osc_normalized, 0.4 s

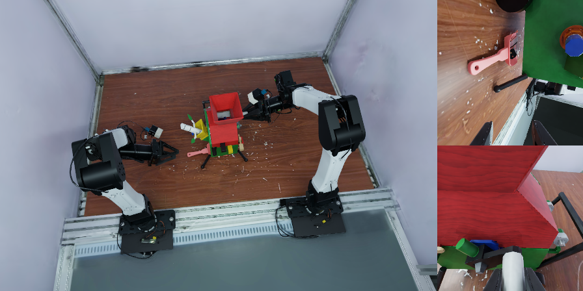R 336 -87 142, -5 95 -32, 100 7 4, 18. L 223 196 84, 4 -91 -42, 3 -42 91, 34. Camera -199 45 936, 46 -2 -89, -9 -100 -2

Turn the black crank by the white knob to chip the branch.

[0.003, 0.001, -0.003, -0.001, -0.005, -0.006, 0.72, 0.000, 0.000, 0.000, 0.000, 0.000, 0.000, 0.22]
